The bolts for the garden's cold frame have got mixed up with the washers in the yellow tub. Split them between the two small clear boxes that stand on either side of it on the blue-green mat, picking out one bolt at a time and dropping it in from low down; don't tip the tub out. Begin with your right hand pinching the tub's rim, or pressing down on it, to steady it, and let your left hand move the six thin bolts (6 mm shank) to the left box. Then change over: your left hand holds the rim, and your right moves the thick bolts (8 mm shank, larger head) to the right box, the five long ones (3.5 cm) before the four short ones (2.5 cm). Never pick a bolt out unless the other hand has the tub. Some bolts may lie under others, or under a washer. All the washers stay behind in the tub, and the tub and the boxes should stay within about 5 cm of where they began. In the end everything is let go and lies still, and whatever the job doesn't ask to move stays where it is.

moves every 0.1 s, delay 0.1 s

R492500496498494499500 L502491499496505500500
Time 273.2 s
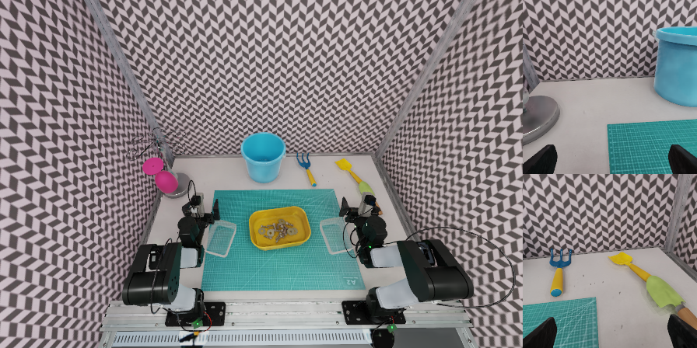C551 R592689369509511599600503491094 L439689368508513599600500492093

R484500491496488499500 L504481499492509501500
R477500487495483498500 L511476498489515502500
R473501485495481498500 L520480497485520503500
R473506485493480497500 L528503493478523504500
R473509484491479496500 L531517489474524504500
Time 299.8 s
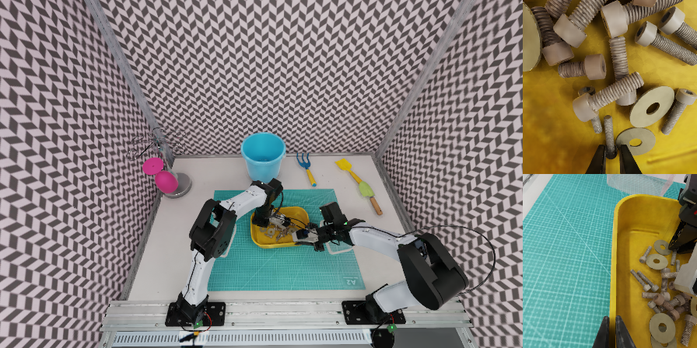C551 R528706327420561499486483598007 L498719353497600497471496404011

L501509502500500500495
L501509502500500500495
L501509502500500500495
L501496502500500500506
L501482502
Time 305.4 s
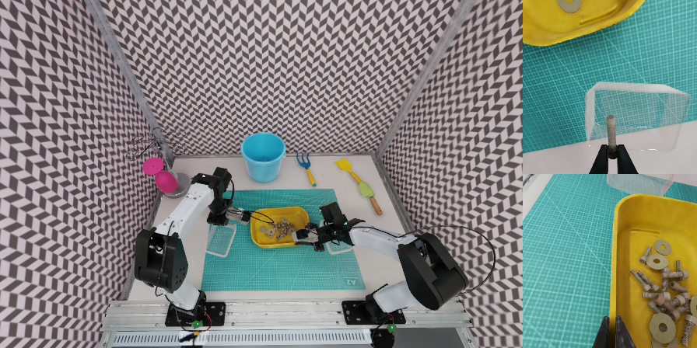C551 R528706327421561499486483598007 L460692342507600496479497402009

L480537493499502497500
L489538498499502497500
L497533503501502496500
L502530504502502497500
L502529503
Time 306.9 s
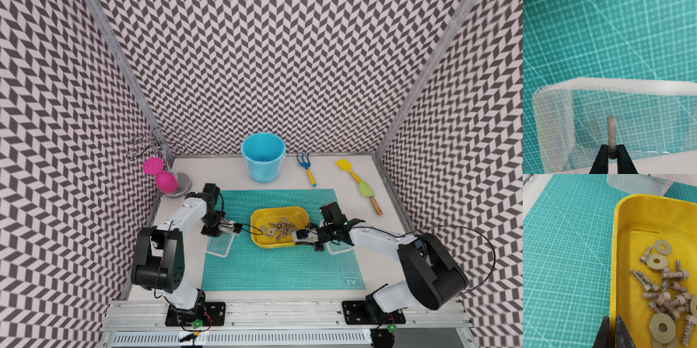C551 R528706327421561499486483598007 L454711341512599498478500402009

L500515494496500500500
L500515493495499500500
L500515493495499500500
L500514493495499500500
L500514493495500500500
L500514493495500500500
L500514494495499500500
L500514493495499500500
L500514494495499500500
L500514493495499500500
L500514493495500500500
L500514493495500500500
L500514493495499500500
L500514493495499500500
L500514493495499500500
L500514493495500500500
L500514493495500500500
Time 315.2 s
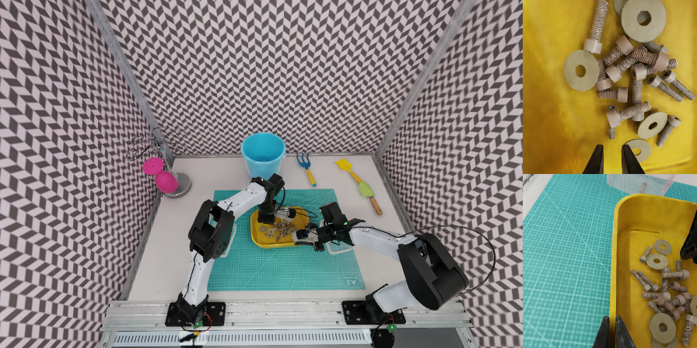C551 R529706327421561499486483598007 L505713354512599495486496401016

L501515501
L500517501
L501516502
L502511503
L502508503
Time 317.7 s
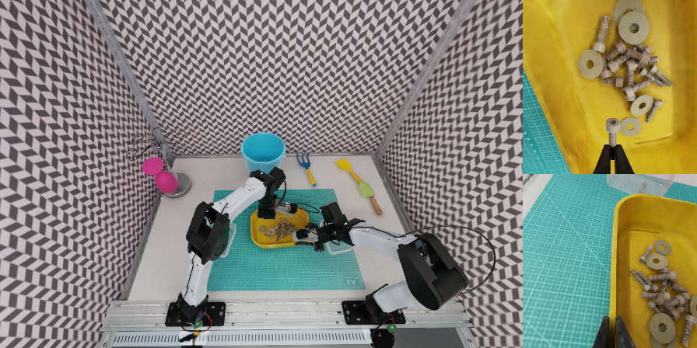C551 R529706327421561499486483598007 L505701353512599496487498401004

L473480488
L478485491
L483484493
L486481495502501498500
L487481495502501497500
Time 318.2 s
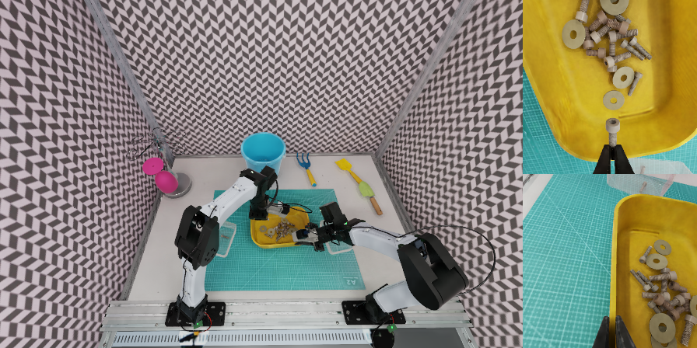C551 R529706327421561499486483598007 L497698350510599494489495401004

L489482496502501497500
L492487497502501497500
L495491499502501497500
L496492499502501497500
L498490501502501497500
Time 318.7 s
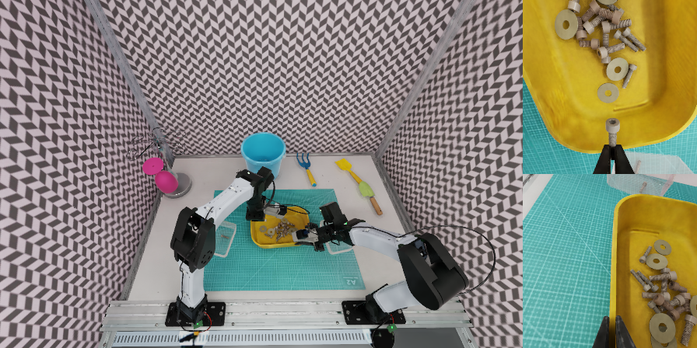C551 R529706327421561499486483598007 L494698348509599493489494401005

L498488503503500497500
L499486503503500496500
L499486503503500496500
L499487503503500497500
L498487503503500497500
L498487502503500497500
L498487502503500497500
L498487503503500497500
L498487502503500497500
L498487502503500497500
L498487502503500497500
L498487502503500497500
L488483498503500497500
L477481494502500497500
L466484489502500497500
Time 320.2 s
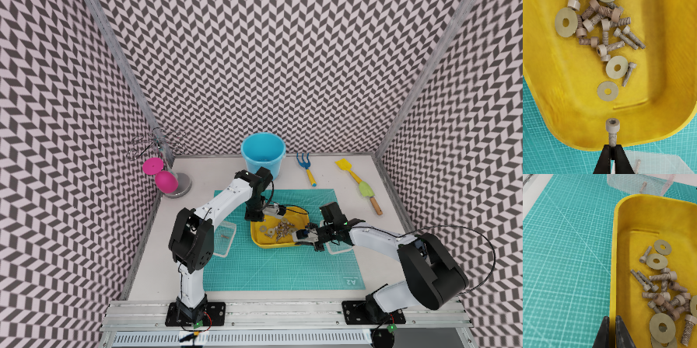C551 R529706327421561499486483598007 L492696348510599495489496401005

L461490485
L463495483499501499500
L466496485
L466497486
L464498484500502498500
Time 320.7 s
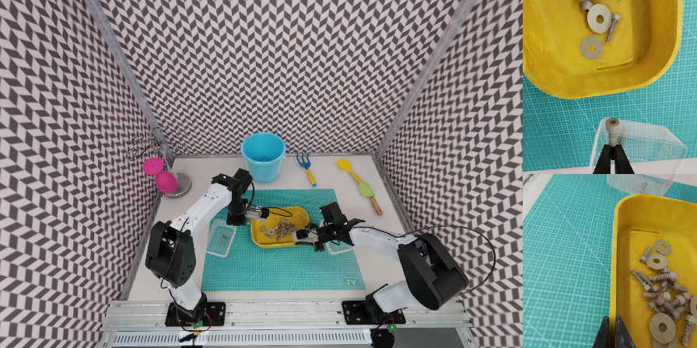C551 R529706327421561499486483598007 L476694342510599496492496400005

L463498484501502497500
L463499484501502497500
L465500485500502497500
L470511487500503497500
L475522488500503497500
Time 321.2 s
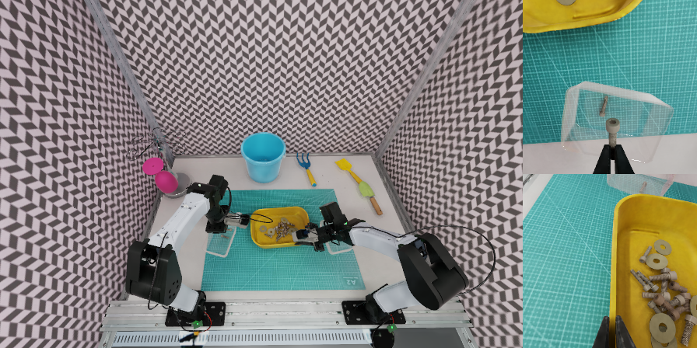C551 R529706327421561499486483598007 L459694336510599496495497400005

L480527489500504498500
L489528496501503497500
L497524503503503497500
L502522506504502497500
L504519507503502497500
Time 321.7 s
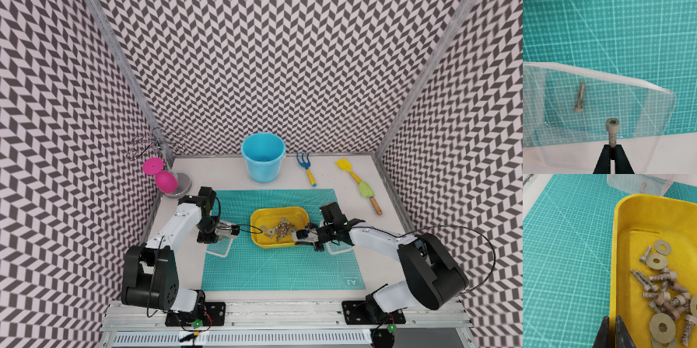C551 R529706327421561499486483598007 L452705331510599494494494400005

L504516506502501497500
L503514505
L503514503
L503514501
L503513500
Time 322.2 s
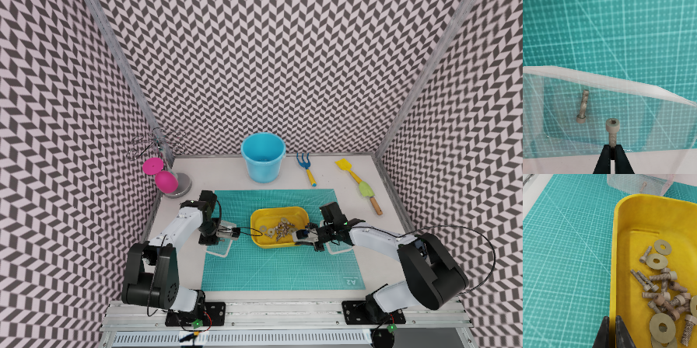C551 R529706327421561499486483598007 L452710332511599498494498400005

L503513500
L503513500
L503510500
L503507499
L503505499
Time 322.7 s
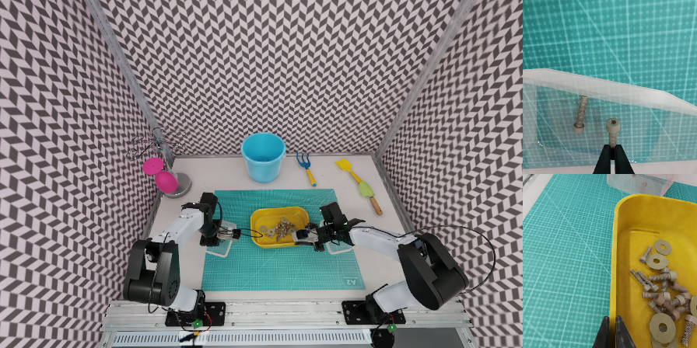C551 R529706327421561499486483598007 L452713333511599498494499400005

L502504498498501498500
L502504497497501498500
L502504497497501498500
L502504497497501498500
L502504497497500498500
L502504497497500498500
L502504497497500498500
L502504497497500498500
L502504497497500498500
L502503497498500498500
L502502498
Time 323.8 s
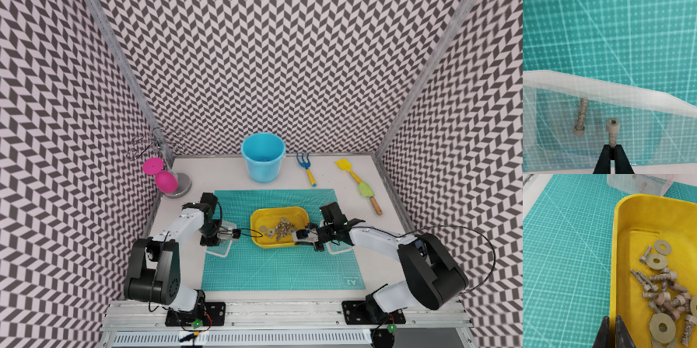C551 R529706327421561499486483598007 L452714333512599497494498400005

L501501499
hold
hold
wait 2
L501500500499501500514
L501500500499501500506
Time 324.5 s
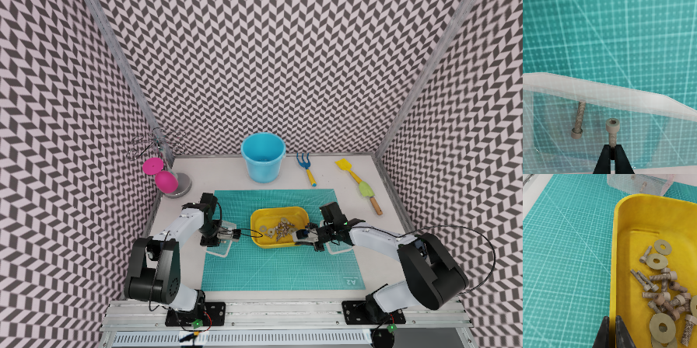C551 R529706327421561499486483598007 L452715332513599497494497400007

L500500500
hold
hold
hold
hold
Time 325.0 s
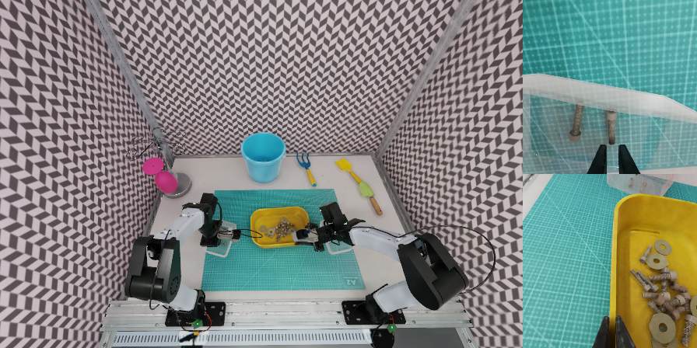C551 R529706327421561499486483598007 L452715332513599496493497400011

L500480501
L500461500
L508443503499500500500
L515433503498499500500
L526448501496499501500
L535467497493499501500
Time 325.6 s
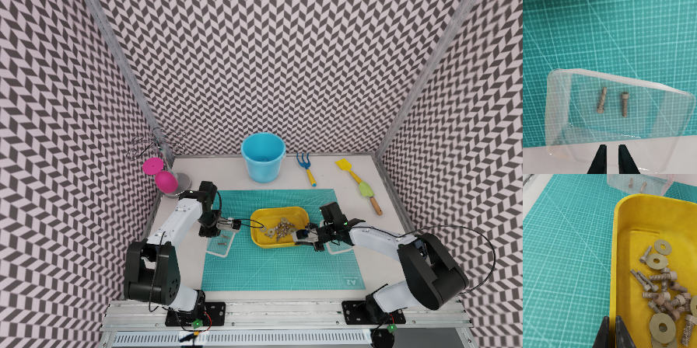C551 R529706327421561499486483598007 L455699337513599498492499400011

L539485495491498501500
L539495500491496502500
L541496505494495502500
L543496509496495501500
L543496510497495501495
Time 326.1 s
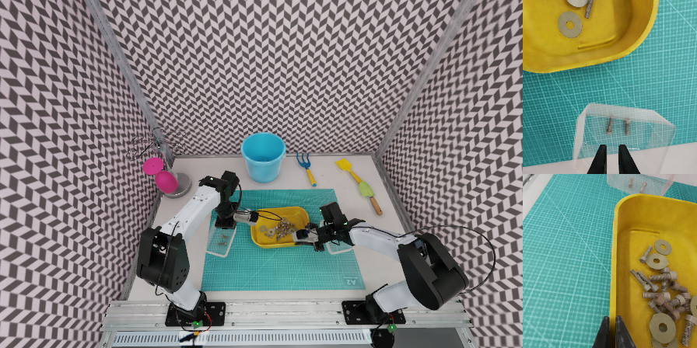C551 R529706327421561499486483598007 L471694339512599491490492401011

L543497511497495501495
L543498511496496501495
L541507510496496501500
L538516508496496501500
L533522505496496501500
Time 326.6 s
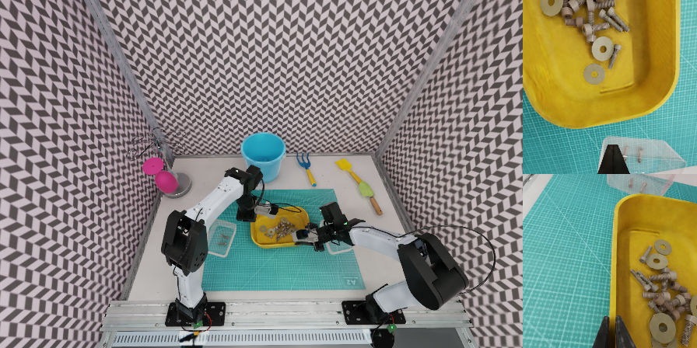C551 R529706327421561499486483598007 L488695345512598487491488401000

L524527505498497500500
L517527506501497499500
L511526505502498499500
L508525502
L508521502
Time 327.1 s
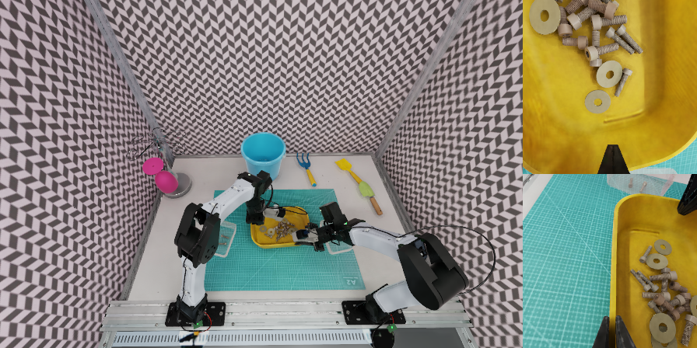C551 R529706327421561499486483598007 L494705346511598484493484401000

L507518501
L506515501
L505515499
L505515499
L505514499
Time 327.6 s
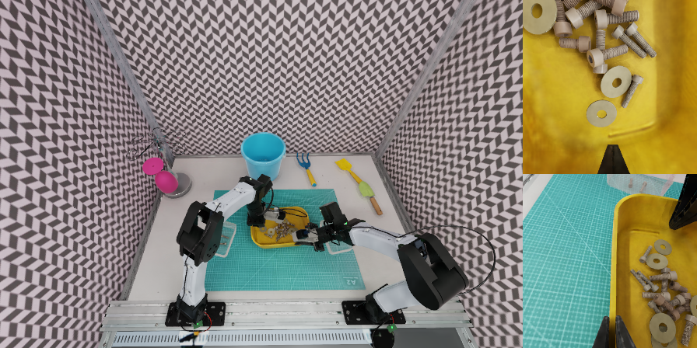C551 R529706327421561499486483598007 L495711347512598484493485401000

L505514499
L505513498
L504510497
L504507498
L504505498
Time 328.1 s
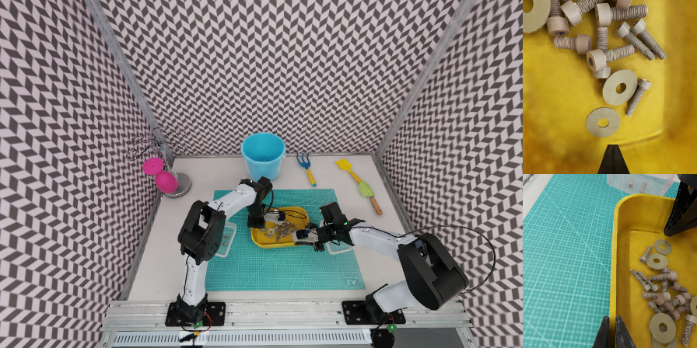C551 R529706327421561499486483598007 L495714347512598485493485401000

L504505497
L504505497
L503505497
L503505497
L503505496
L503505496
L503505496
L503504496
L503504496
L503504497
L502504498
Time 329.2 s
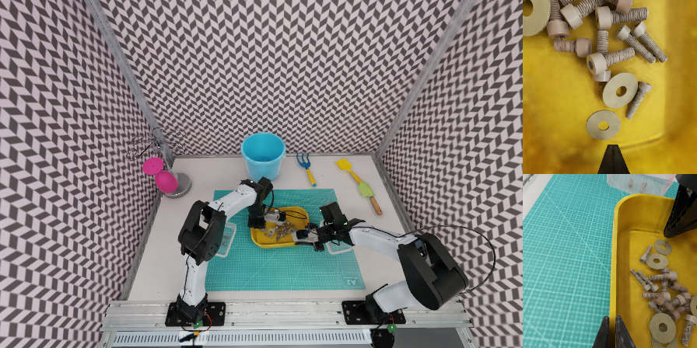C551 R529706327421561499486483598007 L495714347512598485493486401000

L502504498
L502503498
L502503498
L501502498
L501502499
L501502499
L500502499
L500502499
L501502499
hold
L501501499
L500502499
L500502499
L501502499
L501505498
L501508497
L501511496
L502512497
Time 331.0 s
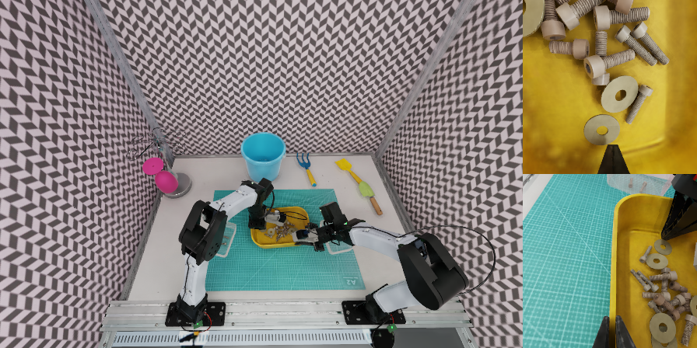C551 R529706327421561499486483598007 L496716346512598484494485401000

L503511498
L503510498
L503507499
L502505499
L504505496
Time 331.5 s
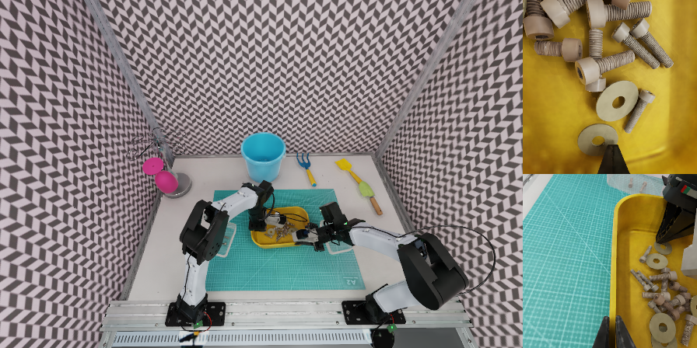C551 R529706327421561499486483598007 L496718346512598484494485401000

L506504493
L509504490
L511504488
L512504486
L511504485
L510503484
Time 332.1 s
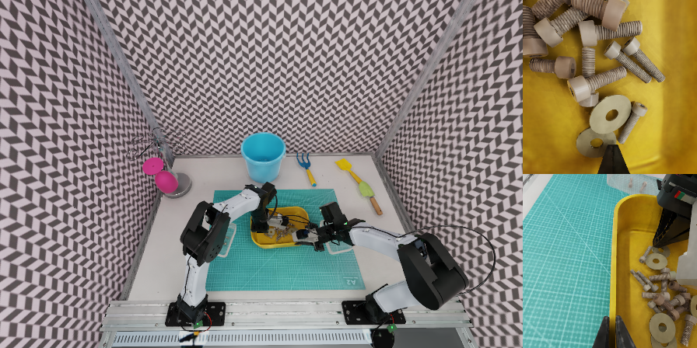C551 R529706327420561499486483598007 L498718344512598485494486401000

L510503484
L510503484
L509503483
L509503483
L508503483
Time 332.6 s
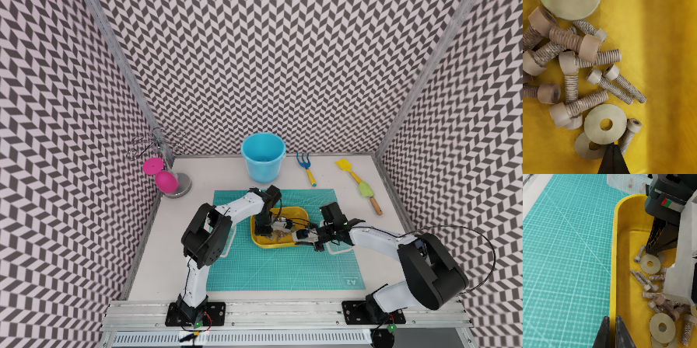C551 R529706327420561499486483598007 L502718341512598486494487401000

L505493486
L503483489
L503484491498497500519
L506484492499494500519
L510485497501491499513
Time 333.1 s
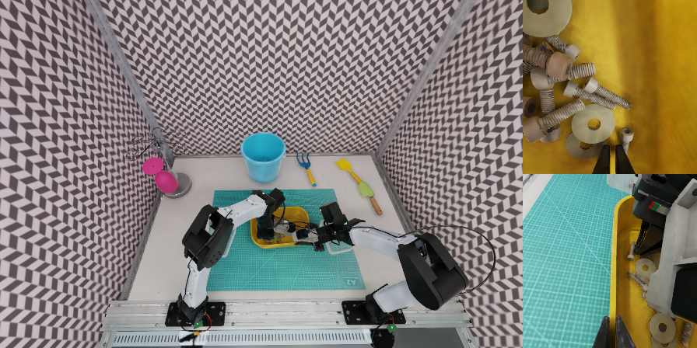C551 R529706327421561499486483598007 L504718337510598483495484402012

L513486500502490498500
L511486502503493498500
L509486504503495497500
L507486505503497497500
L507487505503498497500
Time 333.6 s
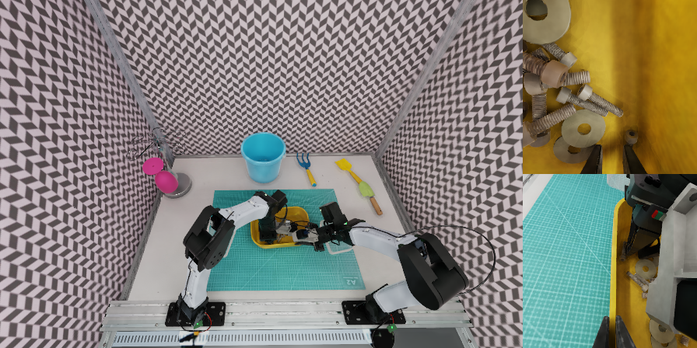C551 R529706327421561499486483598007 L505718335510598482503482402018

L507487505504499497500
L507487505504500497500
L506487505504500497500
L506487506504500497500
L506487506504500497500
L507487506504500497500
L507487505504500497500
L507487506504500497500
L507487506504500497500
L506487506504500497500
L506487506504500497500
L506487506504500497500
L507487506504500497500
L507487505504500497500
L506487505503500497500
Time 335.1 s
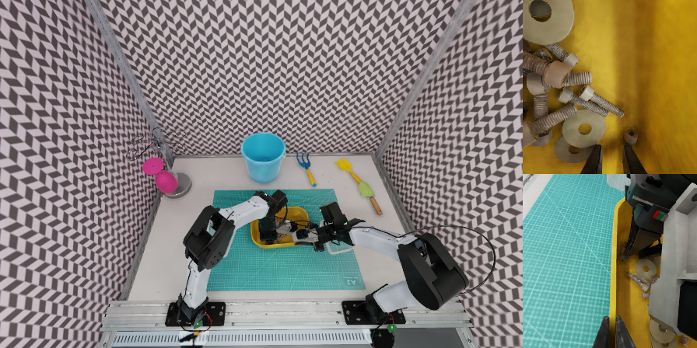C551 R529706327421561499486483598007 L505718335511598482504482402018

L505488504503500497500
L504488504503500497500
L504489504503500498500
L504489504503500498500
L504489504503500498500
L504489504503500498500
L504489504503500498500
L503490503503500498500
L502492502
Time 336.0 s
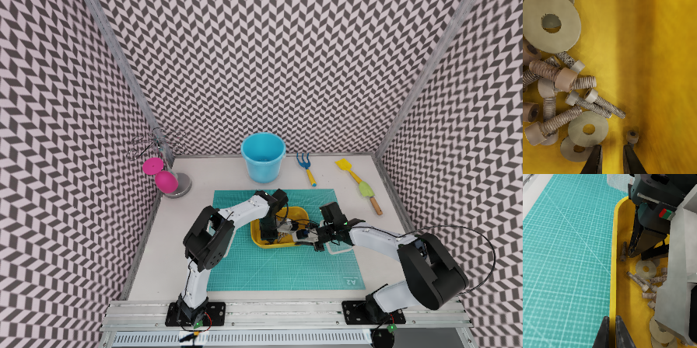C551 R529706327421561499486483598007 L507716336512598484503483401018

L500495501
hold
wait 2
L496500497499497503495
L494500495498495506495
L492500493498493508495
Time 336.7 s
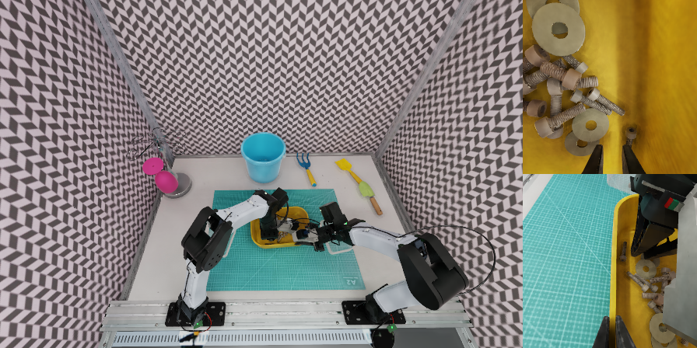C551 R529706327421561499486483598007 L507715336513598485504484401015

L492501494499494507500
L490503494498494508500
L489503494498494509500
L488504493498494510500
L490504494498495509500
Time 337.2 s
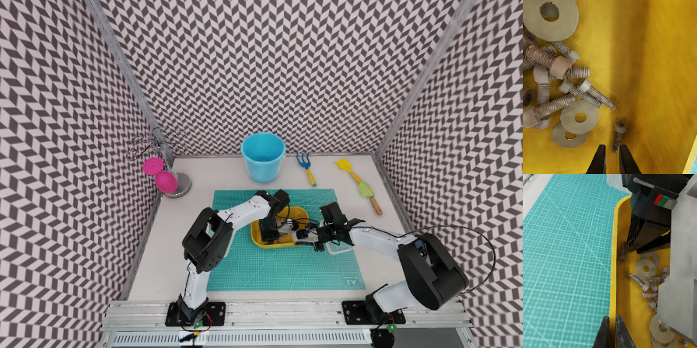C551 R529706327421561499486483598007 L506714333508598483512482402012

L492504496499496507500
L493505498499498505500
L494505499499499504500
L494505500499499504500
L494505500499500504500
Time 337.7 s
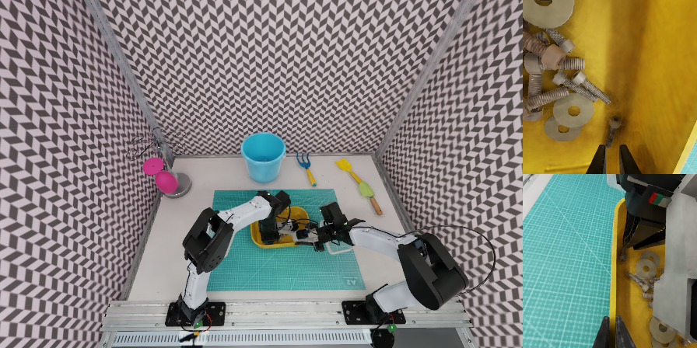C551 R529706327421561499486483598007 L505714332505598482516481403012

L495505500500500503500
L495506500500500503500
L495506500500500503500
L495506500500500503500
L495506500500500503500
L495506500499500503500
L496506499
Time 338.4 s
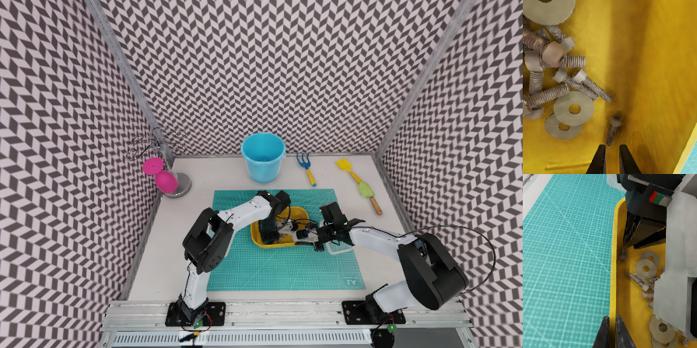C551 R529706327421561499486483598007 L504714332504598482517482403012

L496505499
L497505499
L497505498
L497505498
L497505498
L497505498
L497505498
L497505499
L497505499
L498505499
L498503500
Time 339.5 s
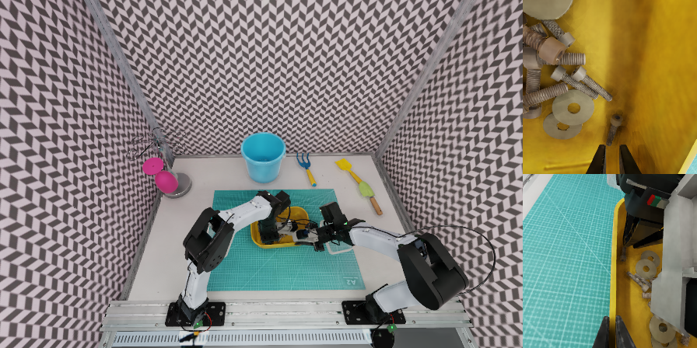C551 R529706327421561499486483598007 L504714332503598482517482403012

L498503500
L499503500
L497506499500502501500
L496510499500504501500
L497514498499504501500
L498516498499503500500
L500517499
L500516499
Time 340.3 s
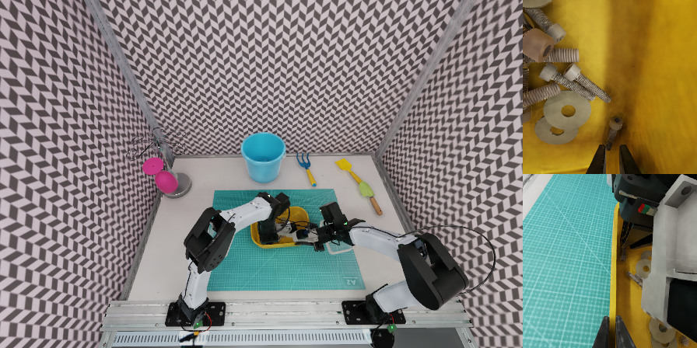C551 R529706327421561499486483598007 L503716331501598481516481403012

L501514500
L502512500
L501510499
L501509499
L501509499500502500495
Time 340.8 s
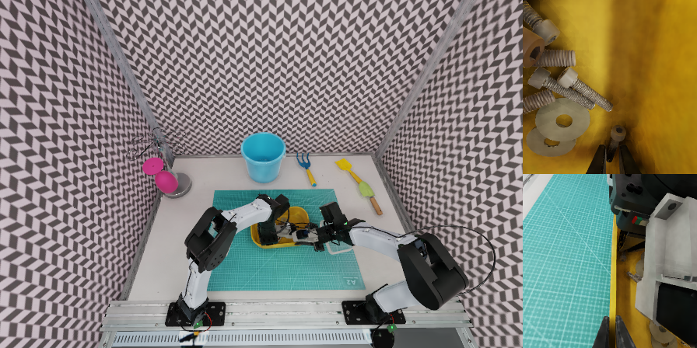C551 R529706327421561499486483598007 L503719331501598482516482403012

L501509499500502500495
L500508498500502500495
L500508497499502500495
L500508497499502500495
L500508497
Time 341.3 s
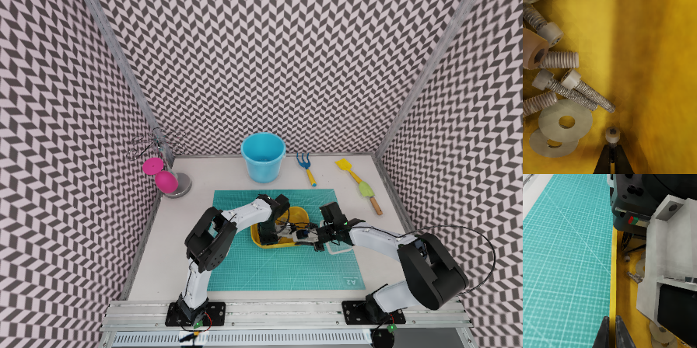C551 R529706327421561499486483598007 L503719332502598482516482403004

L500508497499502500506
L500494497
L500480497
L500458498501501499500
L500438499502500498500
L501446501503500497500
L500462499503500497500
L497482496
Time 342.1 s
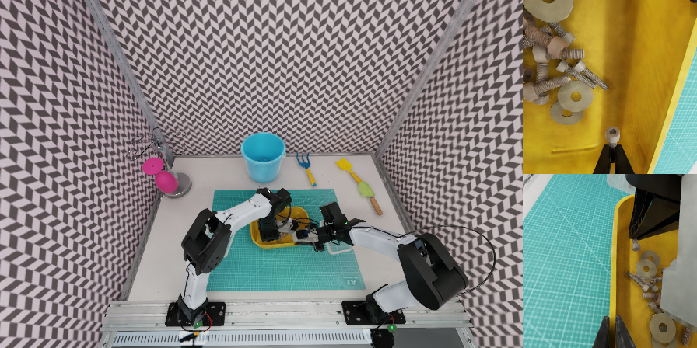C551 R529706327421561499486483598007 L504708332502599483515483403005

L497490497
L498490498
L498491498
L498491498
L498490498
L499490498
L499490498
L499490498
L499490498
L498490498
L499491499
L500491500
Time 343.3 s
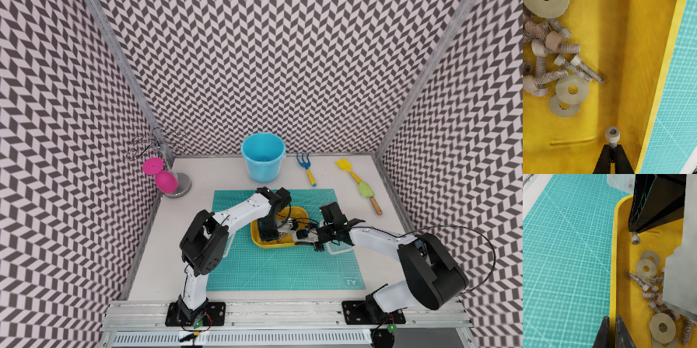C551 R529706327421561499486483598007 L503707331502598482514482403005

L500492500
L500492501
L500492501
L500492501
L500493501
L501493501
L501493501
L501492501
L501492501
L500493501
L496480501502499498500
L492468501503499498500
L476459503504499497500
L463454507506498495500
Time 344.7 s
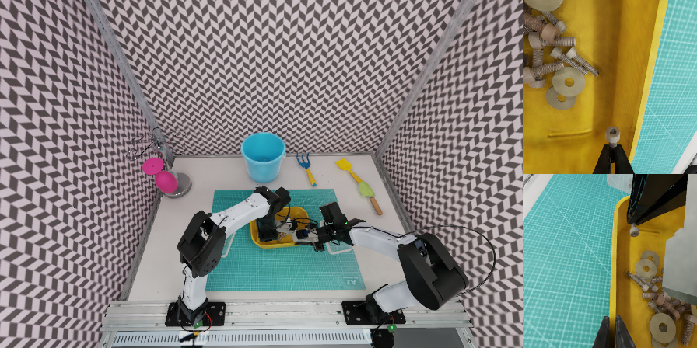C551 R529706327421561499486483598007 L501704330501598482514482403005

L453465509506498496500
L448480506504499497500
L452493503503501499500
L455498504503502499500
L457497507504502498500
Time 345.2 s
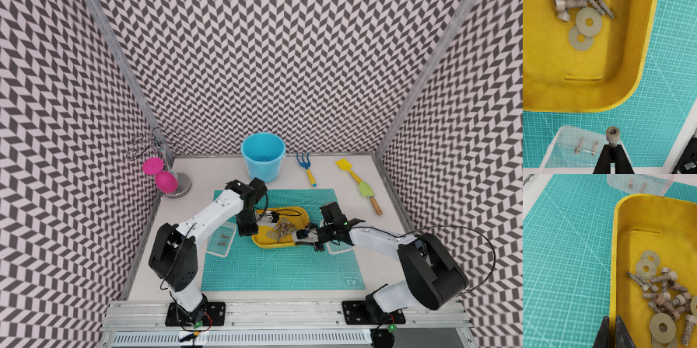C551 R529706327421561499486483598007 L484694331506599488518487403005

L459496509506502497500
L459497510507502496500
L458499509507503496500
L460500510507503496500
L465511510507503496500
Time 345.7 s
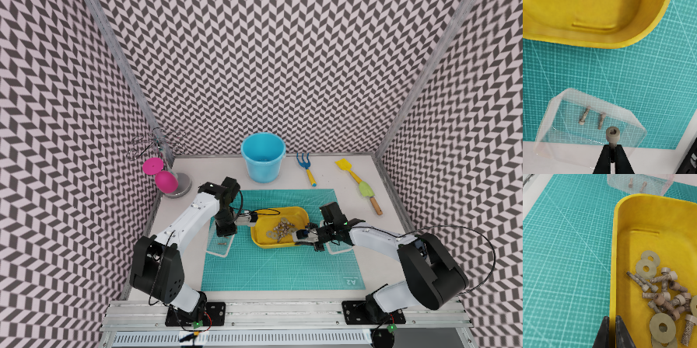C551 R529706327421561499486483598007 L466694332508599491520489403005

L471521509507504496500
L477526509506504496500
L488526511507503496500
L497523513508503495500
L502522512508502495500
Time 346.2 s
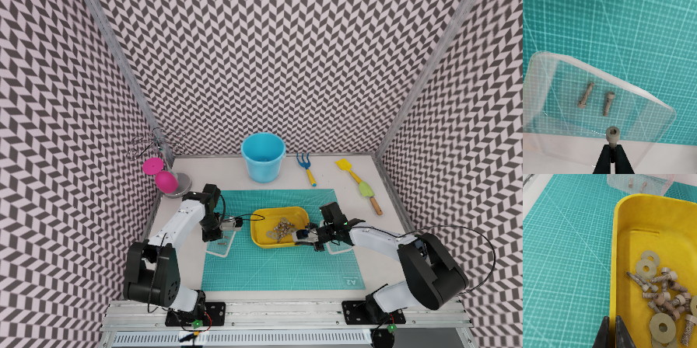C551 R529706327421561499486483598007 L454704332509599492519491402005

L503518512507501495500
L503513512507500495500
L503510512506500496500
L503509510504500496500
L503509509503500497500
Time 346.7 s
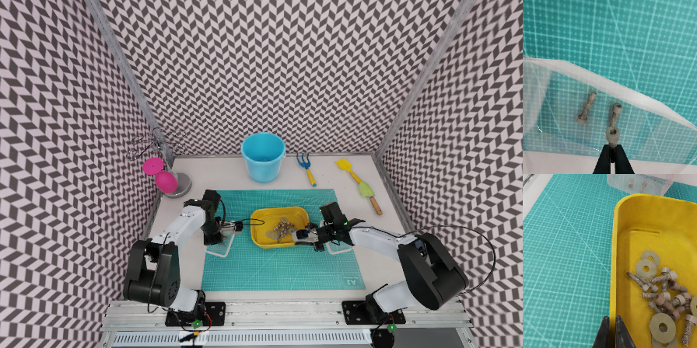C551 R529706327421561499486483598007 L454710333510599497517495402005

L503510507502499497500
L502512505501499497500
L502512504501499497500
L502509505501499497500
L502506505501499497500
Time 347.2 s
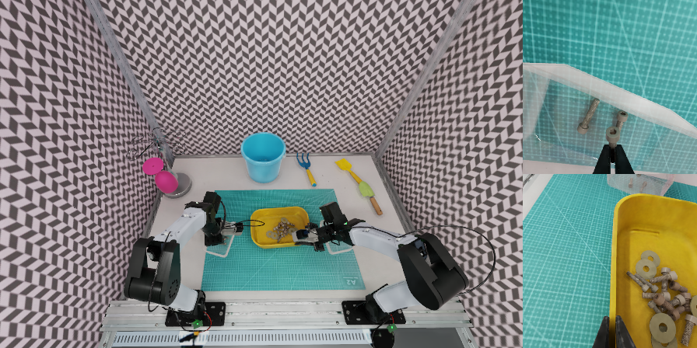C551 R529706327421561499486483598007 L454714333511599498517497402005

L502503505501499497500
L502503504
L502503503
L502503503
L502503503
L502503503
